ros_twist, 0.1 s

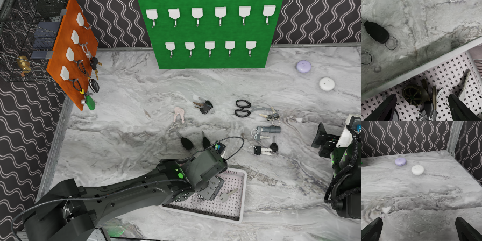R 364 -343 88, 93 -16 -33, -18 -98 -4, 90. L 221 28 52, 33 -25 -91, -55 -84 3, 66. Camera -3 -1 868, 44 13 -89, 7 -99 -11

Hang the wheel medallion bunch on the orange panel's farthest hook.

right_twist: {linear: {x: 0.000, y: 0.000, z: 0.000}, angular: {x: 0.00, y: 0.00, z: 0.00}}
right_gripper: {position: 0.090}
left_twist: {linear: {x: -0.002, y: 0.001, z: -0.018}, angular: {x: 0.07, y: 0.02, z: 0.01}}
left_gripper: {position: 0.066}
